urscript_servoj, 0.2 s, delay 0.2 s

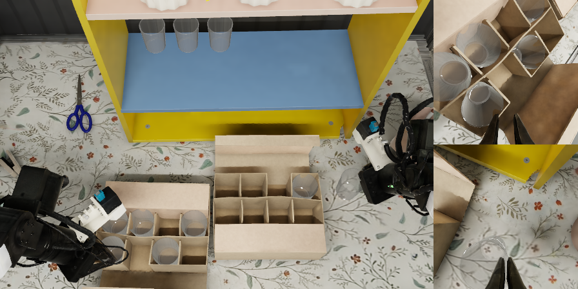R joints -11 85 50 -30 -16 -30, 336 -312 78, 44 21 -87, 41 -91 -1, 4. L joints -11 68 42 -59 30 30, 171 188 101, 0 -52 -86, -68 -63 38, 15. Camera 2 -8 869, 46 0 -89, -1 -100 0
servoj([-0.1905, 1.4792, 0.8710, -0.5244, -0.2751, -0.5247]) # right
rq_move(243) # right
servoj([-0.1868, 1.1839, 0.7409, -1.0264, 0.5214, 0.5222]) # left
rq_move(212) # left

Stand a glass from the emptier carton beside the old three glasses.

servoj([-0.1910, 1.4651, 0.9034, -0.5921, -0.2728, -0.5272]) # right
rq_move(127) # right
servoj([-0.1882, 1.2097, 0.7317, -0.9772, 0.5171, 0.5213]) # left
rq_move(229) # left
